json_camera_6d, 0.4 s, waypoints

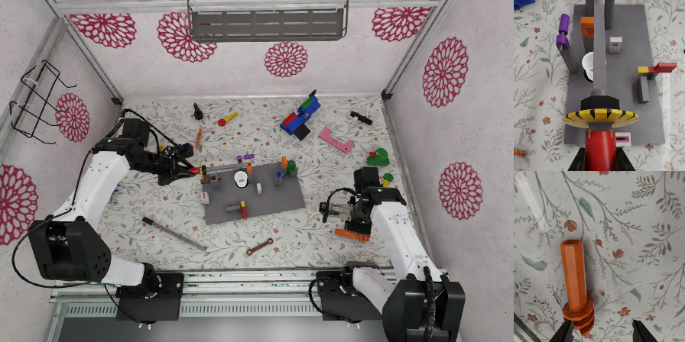R 302 159 831, 9 39 92, 25 -90 35, 39. L -201 1 805, 70 19 69, 19 88 -43, 21. Camera 905, -2 -44 -90
{"right": {"position": [0.302, 0.159, 0.831], "rotation": [-0.965, -0.193, 0.178, 0.246, -0.902, 0.354], "gripper": 0.039}, "left": {"position": [-0.201, 0.001, 0.805], "rotation": [0.691, -0.429, -0.582, 0.186, 0.883, -0.430], "gripper": 0.021}}

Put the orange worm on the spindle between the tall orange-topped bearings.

{"right": {"position": [0.307, 0.181, 0.835], "rotation": [-0.965, -0.168, 0.202, 0.239, -0.881, 0.408], "gripper": 0.039}, "left": {"position": [-0.202, 0.000, 0.806], "rotation": [0.687, -0.434, -0.583, 0.198, 0.884, -0.425], "gripper": 0.000}}
